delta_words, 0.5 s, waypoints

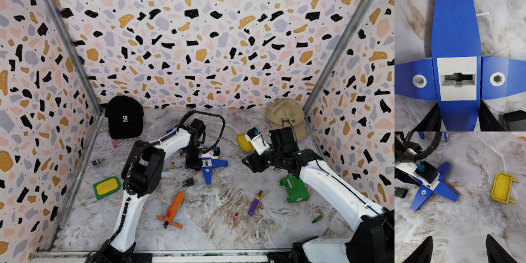R 227 697 471, -39 76 53, 80 0 60, 63. L 23 843 530, 25 97 3, 7 1 -100, 44. Camera 867, 2 76 65, 100 -3 0

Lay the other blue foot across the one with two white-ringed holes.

R right 0 tipaway 0 open 1 L left 2 tipaway 0 open 13
